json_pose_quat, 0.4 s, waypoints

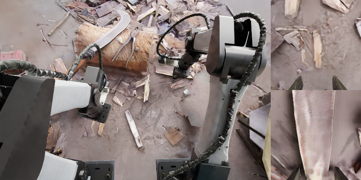R 423 -213 14, 4 13 -99, 95 -31 -1, 49. L 201 135 100, -1 1 -100, -29 -96 0, 44. Camera 63 11 725, 36 -3 -93, -3 -100 2
{"right": {"position": [0.423, -0.213, 0.014], "rotation": [0.041, -0.807, -0.587, -0.052], "gripper": 0.049}, "left": {"position": [0.201, 0.135, 0.100], "rotation": [0.002, -0.989, 0.145, 0.005], "gripper": 0.044}}

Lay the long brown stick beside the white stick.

{"right": {"position": [0.424, -0.213, 0.014], "rotation": [0.042, -0.807, -0.587, -0.051], "gripper": 0.000}, "left": {"gripper": 0.043}}
